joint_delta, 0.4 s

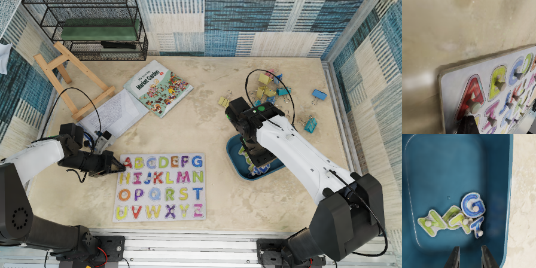R joints 28 99 78 -76 16 94, 270 -215 106, 0 -30 -95, -91 -40 13, 20. L joints 11 97 46 -46 39 9, 247 244 18, 2 -64 -76, 7 -76 64, 0. Camera 47 -41 791, 40 2 -92, 2 -100 -1

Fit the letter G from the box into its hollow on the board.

R474488471511499534499 L499507491513463493500
